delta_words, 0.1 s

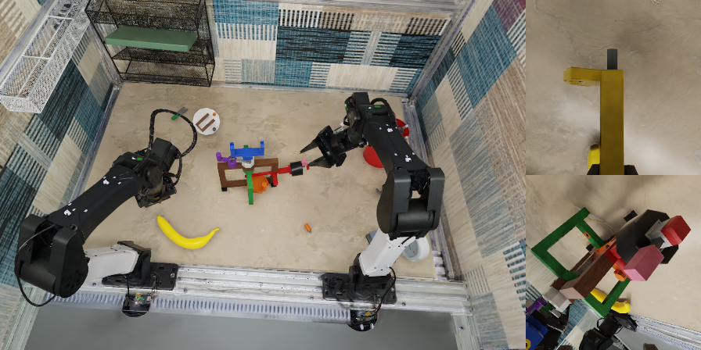R 147 772 500, -69 72 4, 55 56 -61, 39. L -289 850 408, -18 96 22, 88 6 46, 12. Camera 946, 2 87 49, 100 -2 0

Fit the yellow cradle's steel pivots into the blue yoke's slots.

R left 8 up 10 near 6 tipaway 14 ccw 9 tipright 2 open 1 L right 38 up 14 away 3 tipaway 2 cw 13 tipright 6 close 12
